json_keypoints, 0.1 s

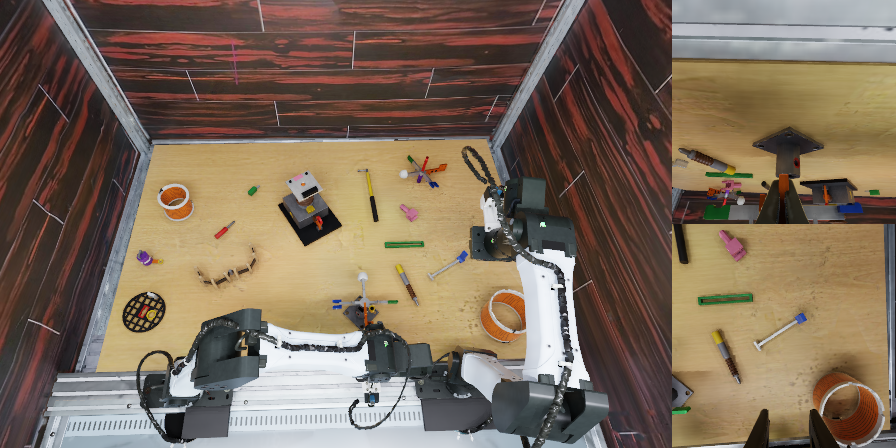R 238 -340 227, 37 -3 -93, -6 -100 0, 26. L 93 -98 69, 48 -3 -88, 0 100 -3, 5. Camera -108 -8 936, 50 -3 -86, -3 -100 1
{"right": {"points": [194.0, -337.2, 338.4, 239.6, -317.6, 226.8, 236.6, -363.0, 226.9]}, "left": {"points": [35.5, -95.3, 174.8, 93.0, -85.5, 69.2, 92.9, -111.0, 69.8]}}

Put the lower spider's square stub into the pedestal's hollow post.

{"right": {"points": [194.0, -337.2, 338.6, 240.0, -317.5, 227.1, 236.9, -363.3, 227.2]}, "left": {"points": [35.0, -92.6, 173.5, 93.0, -83.7, 68.4, 92.9, -103.7, 68.6]}}
